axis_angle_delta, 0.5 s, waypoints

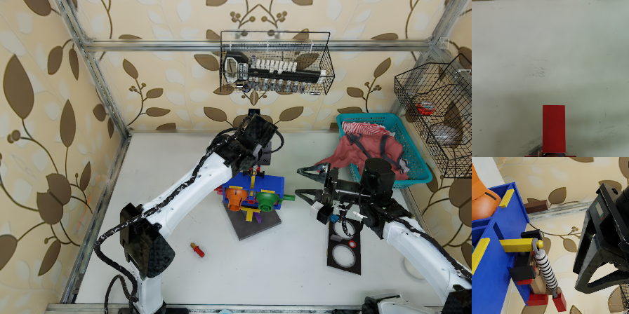R 295 -109 272, 32 94 -12, 26 4 96, 73. L 409 11 277, 70 -16 -70, -14 -99 9, 23. Camera -120 54 893, 63 2 -78, 1 -100 -2

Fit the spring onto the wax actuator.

right position: 0.0 0.0 0.0; gripper: 7.2
left position: -6.2 0.6 -1.1; rotation: 1.00 0.04 0.01 4.4; gripper: 2.8
